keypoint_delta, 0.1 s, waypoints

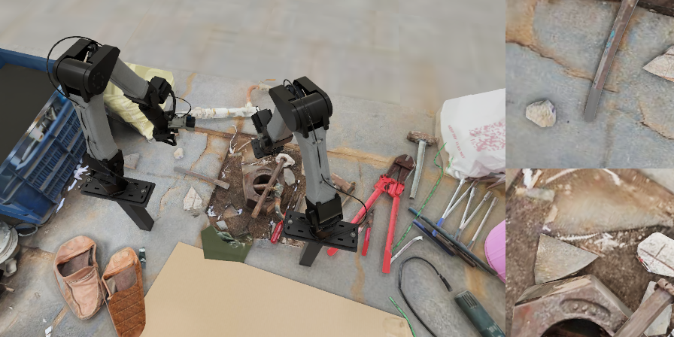R 38 981 669, -10 89 45, 95 -5 30, 39. L -289 945 694, 25 97 3, -1 3 -100, 52. Camera 1192, 0 86 51, 100 0 0

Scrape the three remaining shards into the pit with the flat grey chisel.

R552476492509501506523506483 L520549503478502498503503478
